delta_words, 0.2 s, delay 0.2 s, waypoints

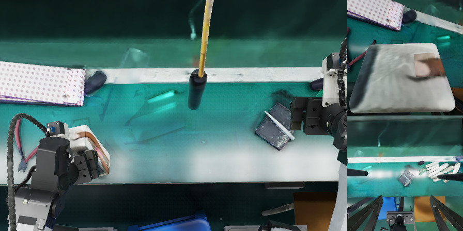R 285 744 217, 0 87 49, 100 0 -1, 93. L -227 934 142, 8 87 48, 97 -18 16, 79. Camera 1054, 0 97 26, 100 0 0

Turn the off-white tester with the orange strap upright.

R right 0 L left 10 up 17 away 27 tipaway 20 cw 15 tipleft 10 close 41
